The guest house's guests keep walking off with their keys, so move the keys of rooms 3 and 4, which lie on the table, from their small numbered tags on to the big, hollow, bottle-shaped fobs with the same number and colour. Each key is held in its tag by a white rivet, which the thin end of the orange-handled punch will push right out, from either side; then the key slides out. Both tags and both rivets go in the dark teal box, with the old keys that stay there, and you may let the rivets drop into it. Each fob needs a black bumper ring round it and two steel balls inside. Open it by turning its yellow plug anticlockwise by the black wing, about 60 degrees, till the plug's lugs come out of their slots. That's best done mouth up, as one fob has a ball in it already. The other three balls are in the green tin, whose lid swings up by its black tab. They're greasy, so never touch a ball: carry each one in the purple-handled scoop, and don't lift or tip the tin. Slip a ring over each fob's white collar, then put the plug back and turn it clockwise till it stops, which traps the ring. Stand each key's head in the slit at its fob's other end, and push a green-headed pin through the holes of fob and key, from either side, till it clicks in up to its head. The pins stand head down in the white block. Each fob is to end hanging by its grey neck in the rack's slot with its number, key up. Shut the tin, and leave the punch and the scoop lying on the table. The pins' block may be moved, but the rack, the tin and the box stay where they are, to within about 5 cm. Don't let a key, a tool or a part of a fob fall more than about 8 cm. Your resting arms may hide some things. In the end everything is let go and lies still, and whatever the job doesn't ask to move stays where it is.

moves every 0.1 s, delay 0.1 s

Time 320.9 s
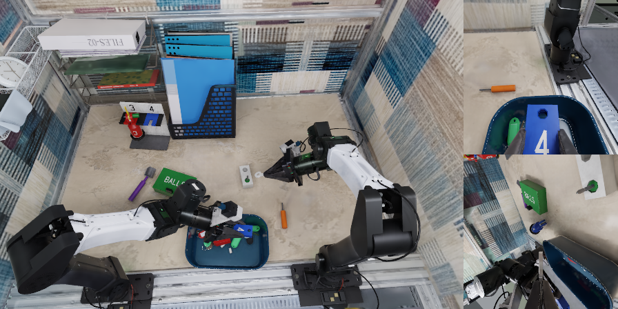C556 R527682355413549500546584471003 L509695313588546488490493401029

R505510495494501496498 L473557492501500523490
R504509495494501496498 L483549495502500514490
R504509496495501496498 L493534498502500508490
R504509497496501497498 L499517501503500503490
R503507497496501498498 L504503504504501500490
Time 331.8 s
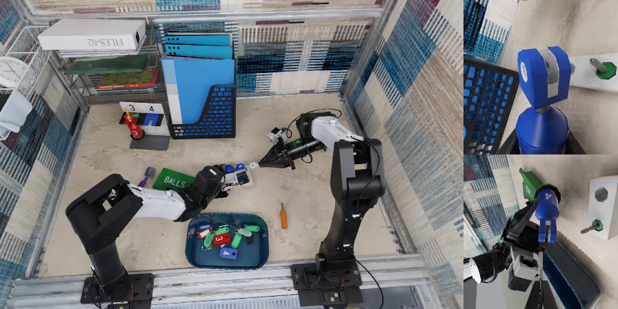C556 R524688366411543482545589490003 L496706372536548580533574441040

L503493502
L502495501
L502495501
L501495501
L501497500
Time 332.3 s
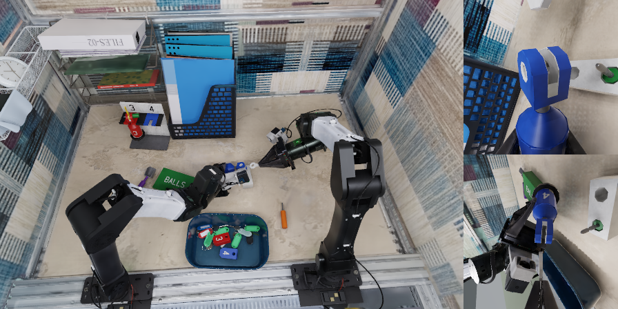C556 R524688366411543482545589490003 L497705373537546581534574442040

hold
hold
hold
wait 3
R497501502497500502498
R495501504495500504498
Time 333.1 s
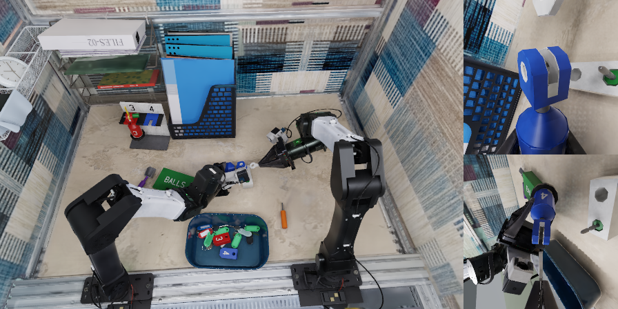C556 R524688366411543482545589490003 L497704373537546581534574442040

R493501504495500504498
R492500502497500503498
R492498500
R493498501
R494499502
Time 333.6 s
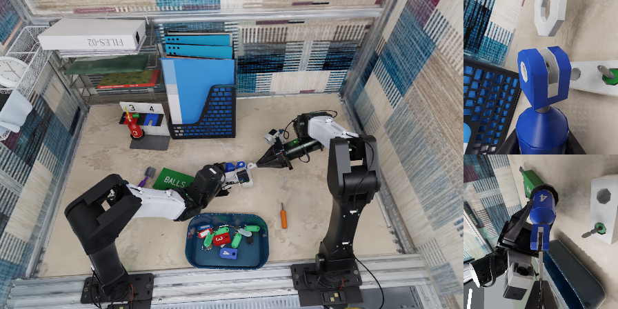C556 R522689367411540479543589485003 L497704373537546581534574442040

R495500502
R495500502
R495500501
R496500500
R497500500
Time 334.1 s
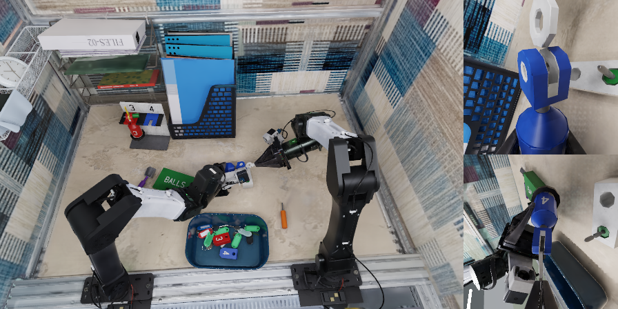C556 R521689368411540479543589485003 L497704373537546581534574442040

R498500500
R498500499
R498500499
R498500499
R498499499
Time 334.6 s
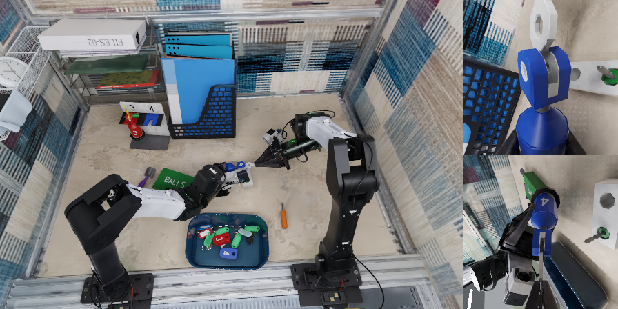C556 R520690368410539480543589485003 L497704373537546581534574442040

hold
hold
R500498500
R500498500
R500498500
R500498500
R500498500
R500498500
hold
R500498500
hold
R501498500
R501498500
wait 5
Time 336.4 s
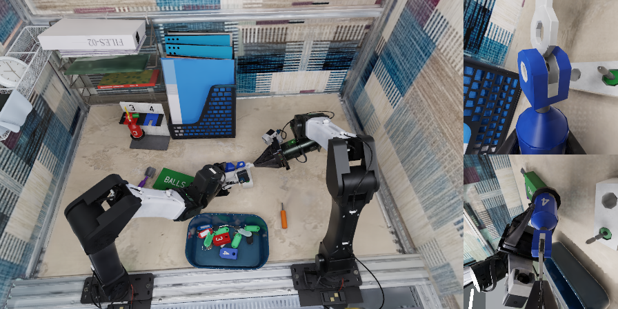C556 R520690367410539480542589484003 L497704373537546581534574442040

hold
hold
hold
R499500502501501499498
R498501503501502497498
R497502504501502497498
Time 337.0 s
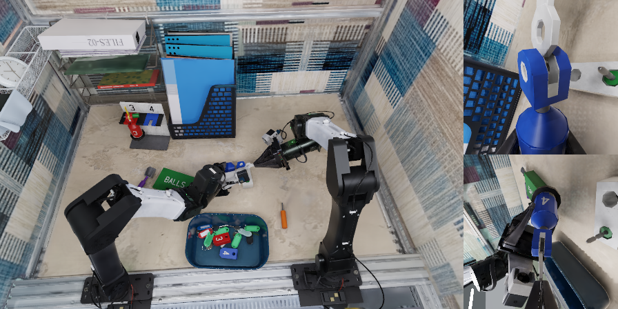C556 R520689367410539480542589484003 L497704373537546581534574442040

R495505505500501496498 L499502499
R494507504498500493498 L499504498
R493507504498500490498 L499504498
R493507505499500491498 L499504498
R493507505499500493498 L499504499
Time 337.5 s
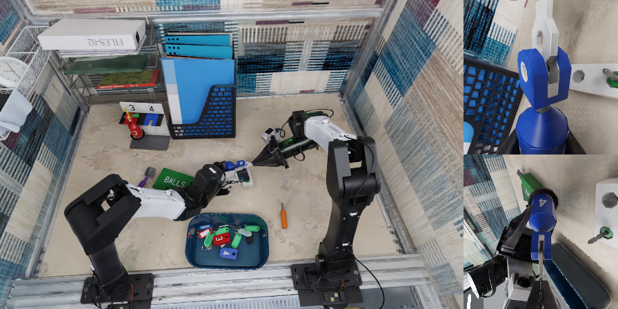C556 R519689368412543480546587484003 L497703373537545582535575443040

R494507505500501496498 L499503499
R494507506 L499502499
R494507506502501499498 L499502499
R494507505 L500502499
R494507504 L499502499
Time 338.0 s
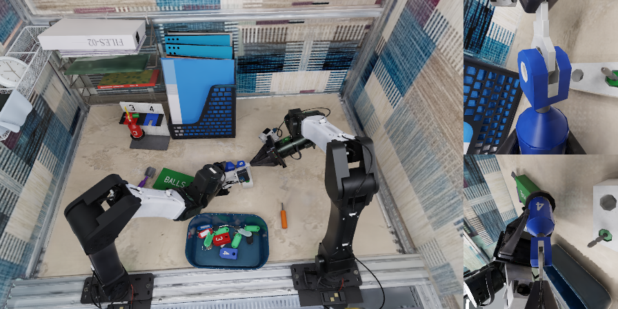C556 R517690368414547480550585482003 L497703373536545581534574443040

R494507503 L499502499
R495506502 L499502499
R496506502 L499502499
R496505502 L500502499
R497505501 L500502499
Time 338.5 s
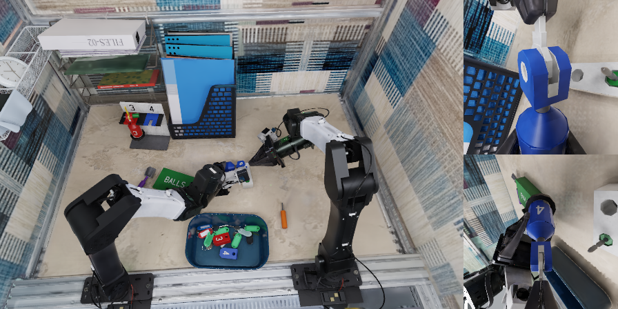C556 R516691369414547480550585483003 L497703373536545581534574443040

R497505501 L499502499
R497504501
R498503501
R499502501
hold
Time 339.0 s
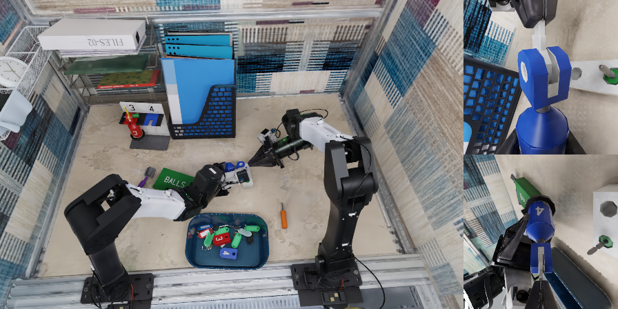C556 R516691369414547480550585482003 L497704373536546581534574442040

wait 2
R500501501500500501520
R500501500500500501520
R500501500500500501515
R501501499 L500497502
R502502498 L500497503
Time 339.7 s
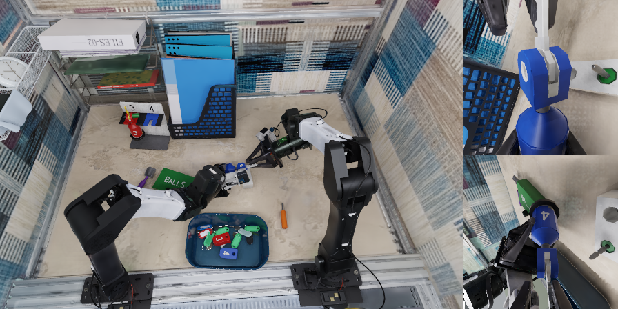C556 R515691370414547481550586485022 L497705372538547580533574441040

R502502498 L500497503
R511497496 L500497503
R520492495 L500497503
R526487493 L500497503
R529483495 L500497502
R520486495 L500497502
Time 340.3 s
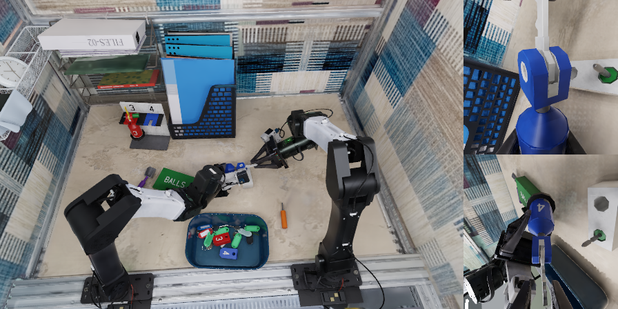C556 R520690369413546481549585483022 L497705372537547580533574441040

R511490495 L501497502
R504494496 L501497501
R503495498 L502497501
R502496500 L502497501
R502496501 L501498501
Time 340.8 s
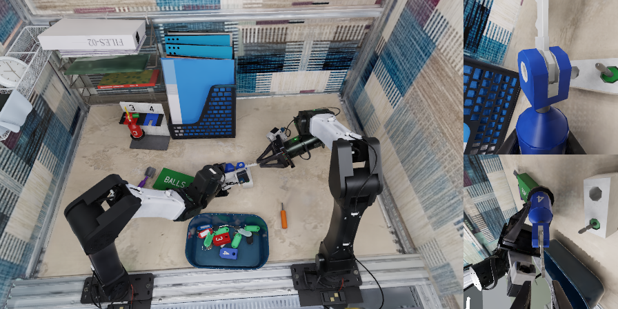C556 R523688367413545480549586483022 L497705372537547581533574442040

R502497501 L501498501
R502499500 L501498501
hold
hold
hold
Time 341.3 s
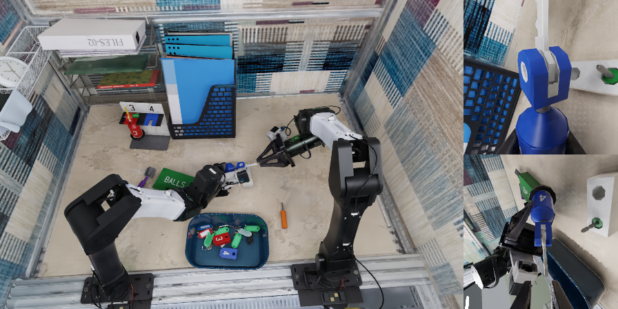C556 R523687367413545480549586484022 L497704373537546581534574442040

hold
hold
hold
hold
hold
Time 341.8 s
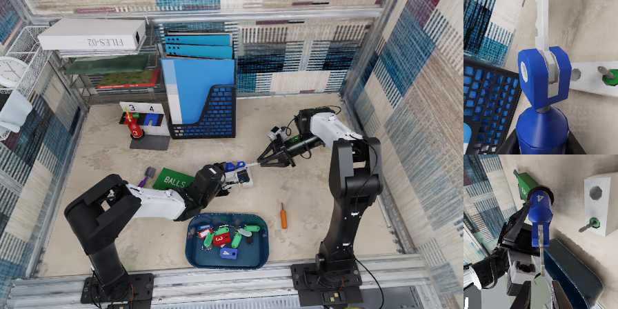C556 R524687367414546480549585484022 L497704373537546581534574442040

R506498506498502499500
R513496512497505498500
R522494519495508497500 L501499500502501505490
R527497522491510497500 L502497499503503511490
R525502519488510497500 L502495499505504518490
R521507515487508498500 L501496498506504523490
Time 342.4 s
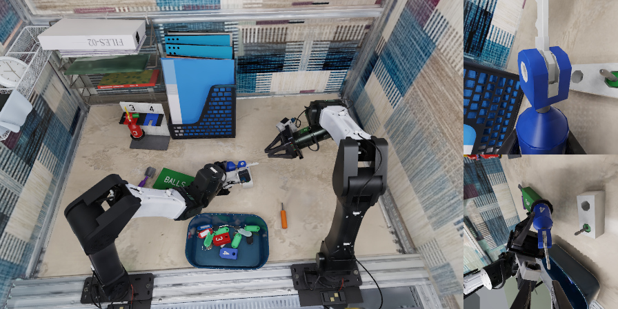C556 R531682375413548488550585481022 L498702373536546581530577444040

R511509506488505499500 L498497497507504527490
R504509502490502499500 L496498497508504529490
R500509499492501500500 L494500498508504530490
R499509500493501500500 L493501499509504529490
R499510500494501500500 L493510499506502523490
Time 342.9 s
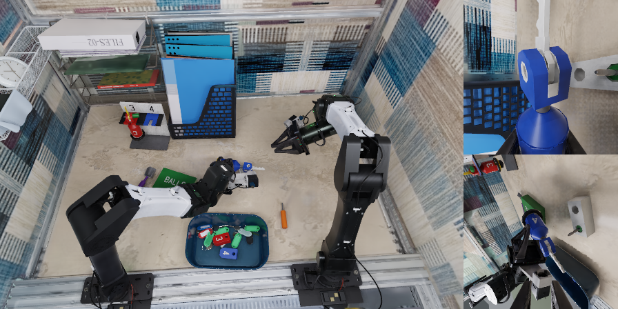C556 R535682378414549490550583474022 L500699373530546583506586450040

R499510500494500500500 L493519499504501517490
R499509500495500500500 L493521499501500512490
R499506500497500500500 L494519499500499509490
L495514498499499506490
L496512498499499504490
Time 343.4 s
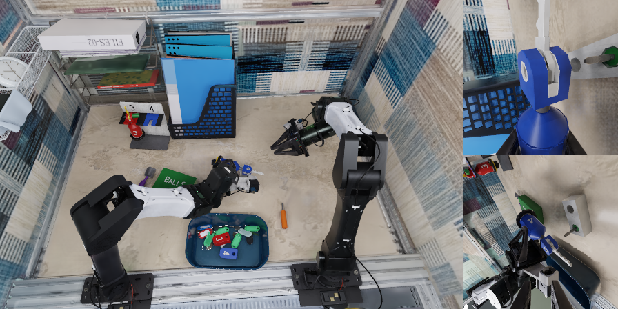C556 R535684378414549488550581469022 L500700373525546585489589455040

L496512498499499504490
L496512498499499504490
L496512498499499503490
L497509498
L497506498
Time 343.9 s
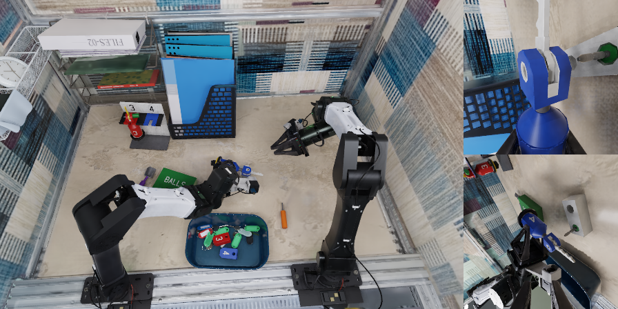C556 R535684378414549488550581469022 L499701373523547585487588455040

L498504498
L498504499
L499502499
hold
hold
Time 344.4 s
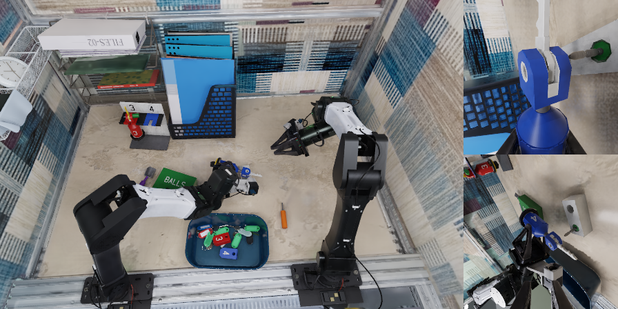C556 R535684378414549488550581469022 L499702373522547585486588455040

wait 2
L502502501
L504505503
L504506502
L504505502
L503501502
L503501502
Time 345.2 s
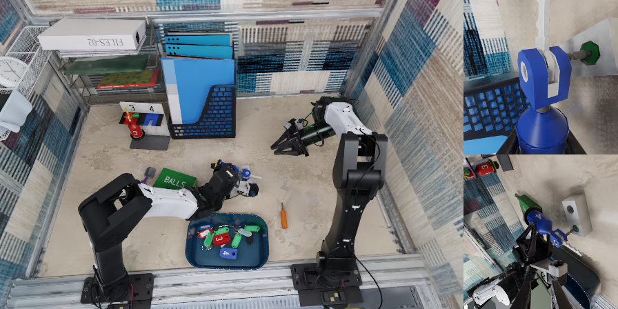C556 R535684378414549488550581469022 L499706373522548585485587454040

L503502502
L502504501
L501505501
L501506501
L500507500
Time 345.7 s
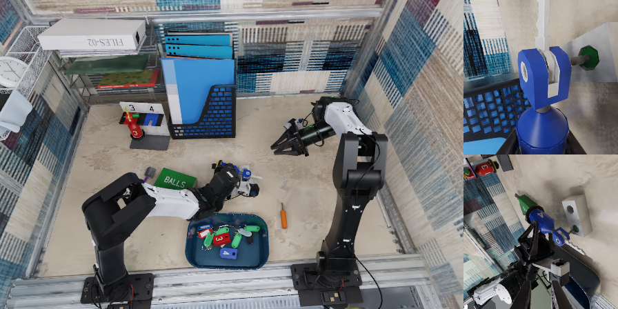C556 R535684378414549488550581469022 L500707373522548585486588455040

L500509500
L499511500
L499513499
L498514498
L497515498498501502490
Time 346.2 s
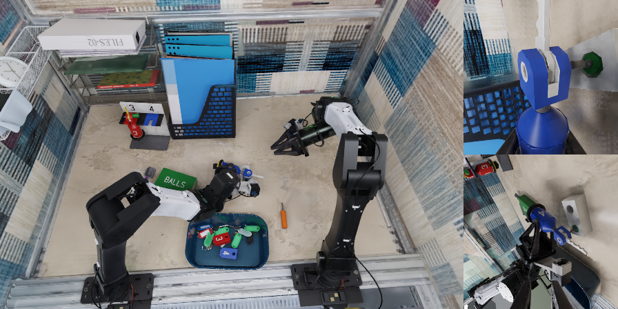C556 R535685378414549488550581469022 L501707374523545586488589456040

L497513498497501503490
L497510498498501502490
L498508499498501502490
L498507499
L498507499498501502490
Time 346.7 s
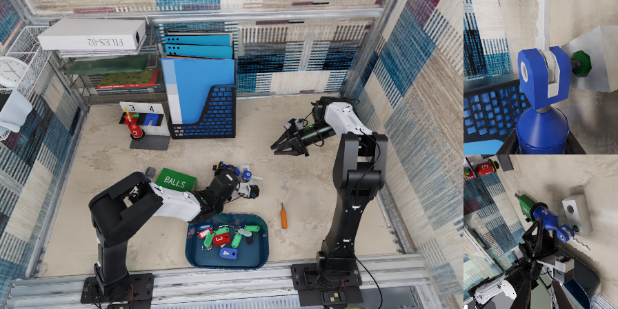C556 R535684378414549488550581469022 L500710374523546586488589456040

L498507499498501502490
L498507499498501502490
L499506499
L499504499
L499502499
L499502499
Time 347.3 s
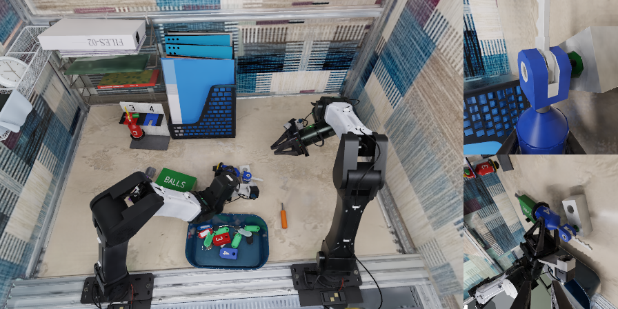C556 R535684378414549488550581469022 L500711374523546585487589455040

L500502499
L500502499
hold
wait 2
L499503500
L500505500
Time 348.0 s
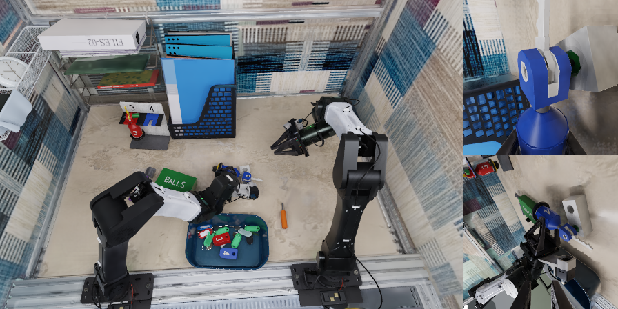C556 R535684378414549488550581469022 L500711373523547585486588455040

L499509499499500501490
L498513498499500502490
L496517496498500504490
L493520494496500506490
L490525492495501508490
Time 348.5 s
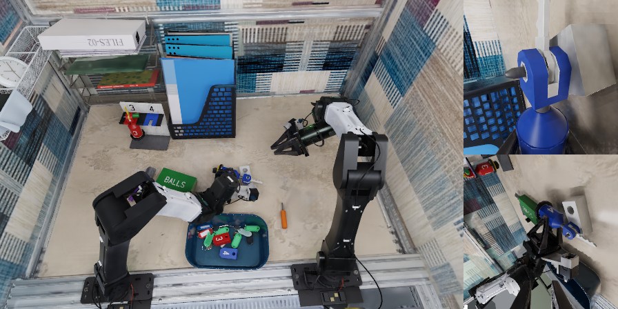C556 R535684378414549488550581469022 L500714373523549584485587454040

L486531490493501511490
L484535488492501512490
L482539486491501514490
L482539487491501514490
L482539487491501514490
L482538487491501514490
L483538486491501514490
L483538486492501514490
L483537487492501514490
L482537487492501514490
L482537487491501514490
L482537487491501514490
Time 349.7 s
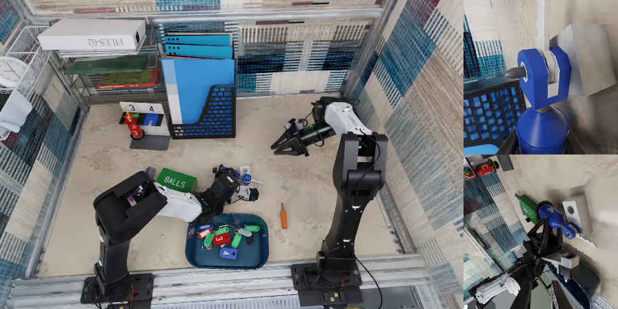C556 R535684378414549488550581469022 L500714373523548585485588454040

L487528490493501511490
L491519494496500507490
L494513496497500504490
L497507499499499502490
L498504499500499501490
L500499501501499499490
L500497501
L500495501
L500492501
L499490501
L499488501
L499485501
L499483501
L500481502
L500479502
L501476502
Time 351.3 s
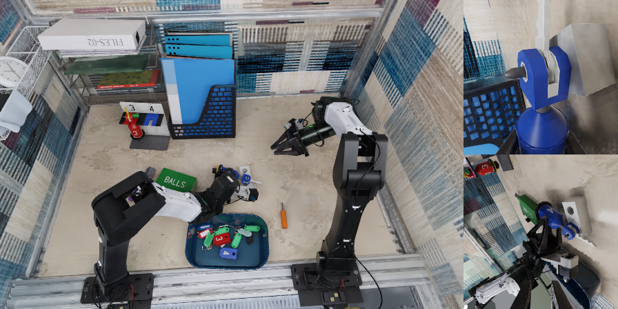C556 R535684378414549488550581469022 L500713373522549584484587453040

L501474503502499497490
L502471504502499496490
L503468505503499496490
L505465505504499495490
L506462505504499494490
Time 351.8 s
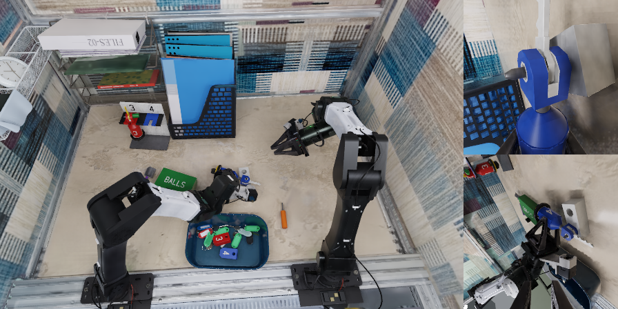C556 R535684378414549488550581469022 L498713372521552583481585451040

L507459506505499493490
L507460507506498492490
L509460509507498491490
L509461510507498490490
L509461510507498490490
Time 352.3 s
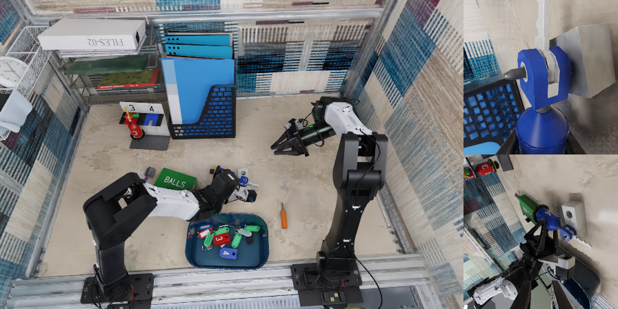C556 R535684378414549488550581469022 L497713371520555581478583449040

L509461510507498490490
L510461510507498490490
L510462510508498489490
L509468509507498490490
L505480507505498493490
